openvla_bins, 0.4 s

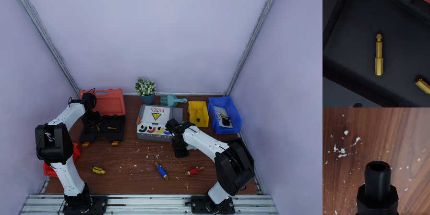R 96 253 831, 1 64 76, 24 74 -63, 26. L -406 106 947, -11 49 87, 84 -42 34, 34. Camera 877, -1 -64 -77

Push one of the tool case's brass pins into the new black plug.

128 128 128 128 128 128 41 128 132 136 129 128 128 95
